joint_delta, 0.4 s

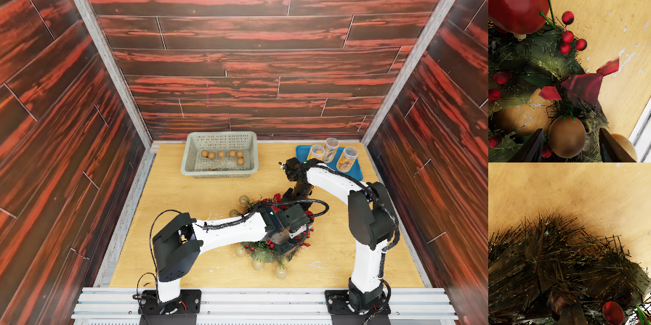R joints 25 113 85 -67 -13 63, 296 -124 67, -18 16 -97, -61 -79 -2, 0. L joints -67 106 80 -43 -1 -2, 171 -83 100, 15 -33 -93, -90 -43 0, 56. Camera -126 55 892, 64 1 -77, 0 -100 -1

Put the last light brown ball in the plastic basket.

R501529473541519498501 L501517489510497502501
